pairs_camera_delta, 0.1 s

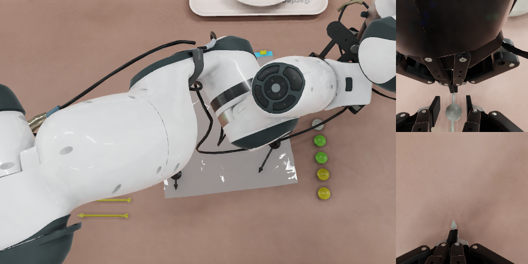R 318 -117 909, 2 35 94, 60 74 -29, 2. L 293 -100 902, 54 -12 83, 61 73 -29, 40. Camera 865, -2 -35 -94

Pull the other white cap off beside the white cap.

R: position x=+0 y=+0 z=+0 rotation rx=-0.1 ry=+0.1 rz=+0.0 grip=-2 | L: position x=-2 y=+1 z=+0 rotation rx=+0.1 ry=-0.2 rz=+0.2 grip=-1
